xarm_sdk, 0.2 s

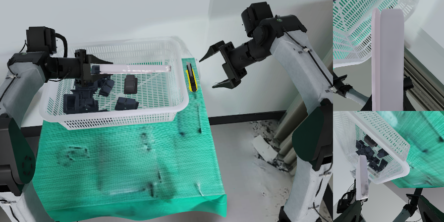R 420 -135 256, 18 67 -72, -70 -43 -57, 83. L 455 160 259, 28 -88 -38, 72 -6 69, 29. Camera -86 29 815, 56 -4 -83, -7 -100 0
right.set_servo_cartesian([419.5, -134.7, 255.9, -141.7, 23.1, -41.6])
right.set_gripper_position(762)
left.set_servo_cartesian([455.2, 160.1, 259.2, 118.5, 38.1, 36.4])
left.set_gripper_position(272)

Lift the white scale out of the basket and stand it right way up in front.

right.set_servo_cartesian([434.9, -100.1, 261.0, -139.3, 34.1, -44.2])
right.set_gripper_position(759)
left.set_servo_cartesian([450.8, 165.4, 251.0, 123.5, 45.8, 44.5])
left.set_gripper_position(48)
